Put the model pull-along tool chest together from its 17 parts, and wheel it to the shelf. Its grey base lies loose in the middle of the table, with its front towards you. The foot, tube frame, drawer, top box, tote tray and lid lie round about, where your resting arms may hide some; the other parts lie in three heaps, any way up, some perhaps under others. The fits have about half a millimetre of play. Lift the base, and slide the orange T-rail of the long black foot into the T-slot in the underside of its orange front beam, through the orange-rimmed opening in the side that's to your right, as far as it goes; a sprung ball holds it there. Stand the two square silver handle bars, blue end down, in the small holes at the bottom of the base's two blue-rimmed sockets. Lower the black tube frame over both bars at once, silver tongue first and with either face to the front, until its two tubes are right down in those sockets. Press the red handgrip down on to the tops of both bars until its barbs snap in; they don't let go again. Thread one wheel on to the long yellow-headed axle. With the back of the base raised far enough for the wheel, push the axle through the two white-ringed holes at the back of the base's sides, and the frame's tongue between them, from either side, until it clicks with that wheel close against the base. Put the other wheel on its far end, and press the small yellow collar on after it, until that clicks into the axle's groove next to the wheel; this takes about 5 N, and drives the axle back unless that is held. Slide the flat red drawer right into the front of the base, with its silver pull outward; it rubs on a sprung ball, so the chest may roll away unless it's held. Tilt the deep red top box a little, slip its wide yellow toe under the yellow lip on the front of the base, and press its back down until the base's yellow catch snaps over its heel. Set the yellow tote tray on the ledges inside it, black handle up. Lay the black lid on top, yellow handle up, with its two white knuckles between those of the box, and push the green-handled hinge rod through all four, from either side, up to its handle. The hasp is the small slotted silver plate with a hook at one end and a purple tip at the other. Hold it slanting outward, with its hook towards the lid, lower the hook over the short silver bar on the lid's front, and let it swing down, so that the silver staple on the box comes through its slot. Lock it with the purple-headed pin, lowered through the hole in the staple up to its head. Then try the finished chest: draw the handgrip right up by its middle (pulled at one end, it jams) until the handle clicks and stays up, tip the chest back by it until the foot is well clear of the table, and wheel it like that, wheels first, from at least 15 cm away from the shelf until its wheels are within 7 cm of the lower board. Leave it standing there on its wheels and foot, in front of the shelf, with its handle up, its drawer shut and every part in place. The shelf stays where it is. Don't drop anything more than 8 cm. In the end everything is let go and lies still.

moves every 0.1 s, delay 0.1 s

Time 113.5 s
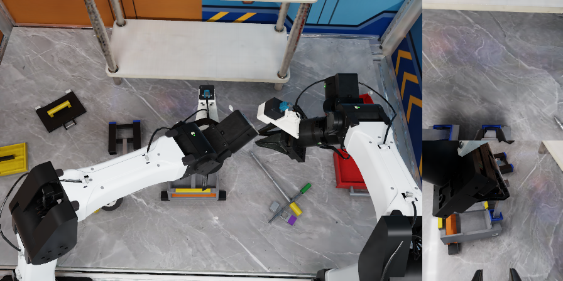C564 R530682338419556516520501598023 L504693347499573568600500501010

L500512497498500502490
L500512497498500502490
L500512497498500502490
L500512497498500502490
L499512498497500502490
L499512498497500502490
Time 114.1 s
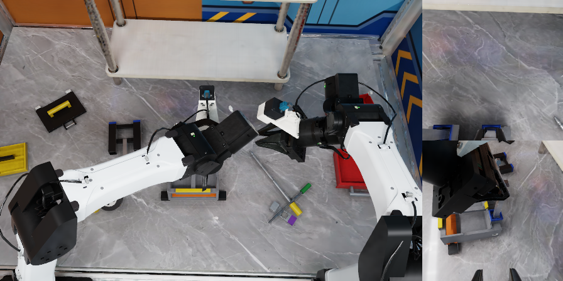C564 R530682338419556516520501598023 L504693347499573568600500501010

L499513496496501503490
L498513495495501504490
L498513495495501503490
L498513495495501503490
L498513495495501503490
L498513495495501503490
L498513495495501503490
L498513495495501503490
L498513495495501503490
L498513495495501504490
L498513495495501503490
L498513495495501503490
L498513495495501503490
L498513495495501503490
L498513495495501503490
L498513495495501503490
L498513495495501503490
L498513495495501503490
L498513495495501504490
L498513495495501504490
L498513495495501503490
L498513496495501503490
L498513496495501503490
L498513495495501503490
L498513495495501503490
L498508496496501503490
L498502498496500503490
L498497500497500502490
L499492501
L499487501
L500481502500500500490
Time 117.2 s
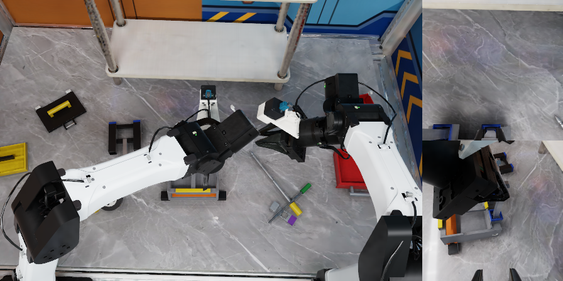C564 R530682338419556516520501598023 L504694347498574567600502501010

L500479503
L499479502
L499481502
L499481502
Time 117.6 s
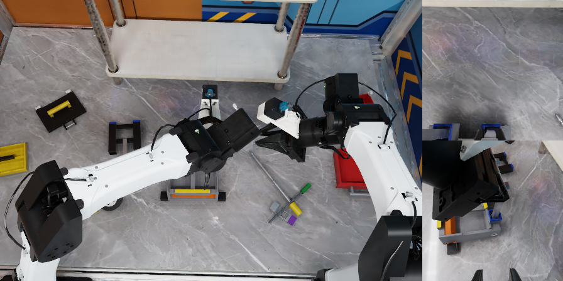C564 R530682338419556516520501598023 L504693347498575566600503500010

L499481503
L499481502
L499483503
L499487502
L498490502
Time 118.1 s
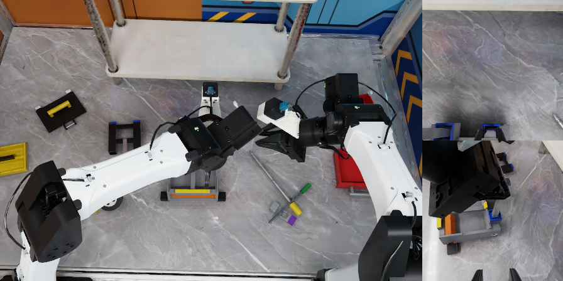C564 R530682338419556516520501598023 L504691347498575566600503500010

L498491502
L499492502
L499492502
L499492502
L499494502
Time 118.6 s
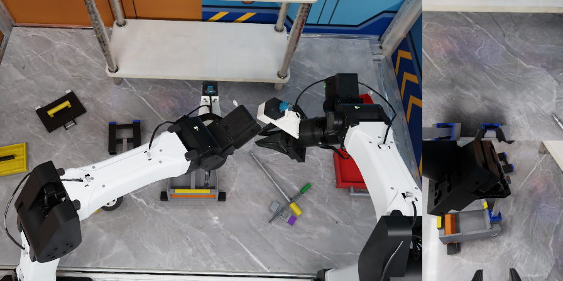C564 R530682338419556516520501598023 L504690347498575566600502501010

L499496501
hold
hold
hold
